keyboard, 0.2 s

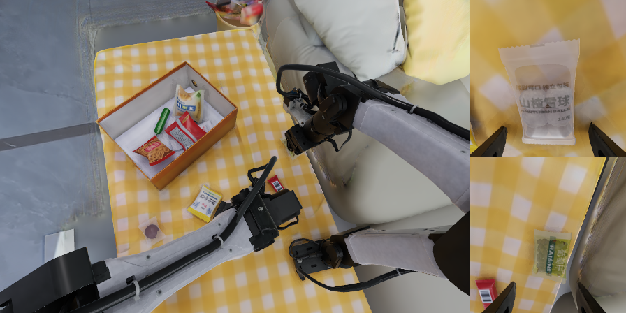R 230 539 249, 0 99 14, 87 -7 48, 61. L 63 598 32, 1 100 4, 92 1 -40, 81. Camera 612, 9 93 35, 100 -9 0

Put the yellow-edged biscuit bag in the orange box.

R> d3 f19 w3 x1
